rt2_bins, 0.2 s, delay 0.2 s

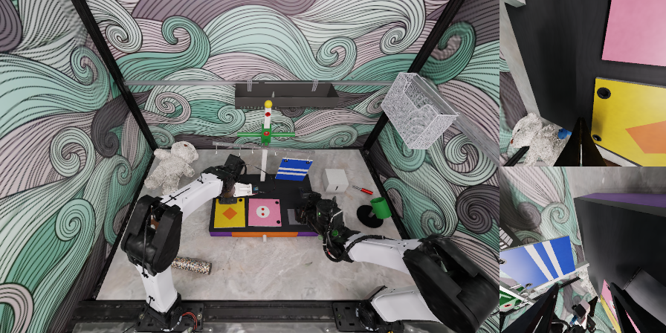R 361 -133 119, 89 30 -35, -40 14 -90, 75. L 399 140 84, 40 0 -92, -92 -4 -40, 0. Camera -55 59 792, 65 0 -76, 0 -100 0

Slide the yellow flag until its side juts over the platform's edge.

0 128 128 128 128 128 128 58 122 128 127 128 128 128 255
